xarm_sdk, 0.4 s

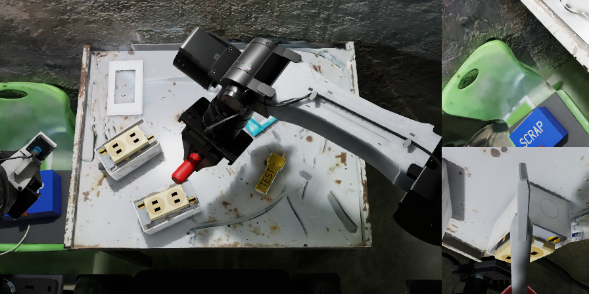R 217 61 778, -31 45 -83, -63 -76 -17, 22. L 226 361 725, 69 -2 -72, -53 -68 -50, 39. Camera -1 -8 1504, 31 4 -95, 1 -100 -3
right.set_servo_cartesian([216.7, 60.9, 778.1, -168.2, 31.5, -33.4])
right.set_gripper_position(194)
left.set_servo_cartesian([225.8, 361.1, 725.0, -145.5, -28.9, -56.4])
left.set_gripper_position(349)

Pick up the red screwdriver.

right.set_servo_cartesian([219.2, 72.5, 783.4, -166.3, 32.7, -33.9])
right.set_gripper_position(94)
left.set_servo_cartesian([178.7, 269.0, 775.7, -132.0, -31.4, -81.1])
left.set_gripper_position(358)
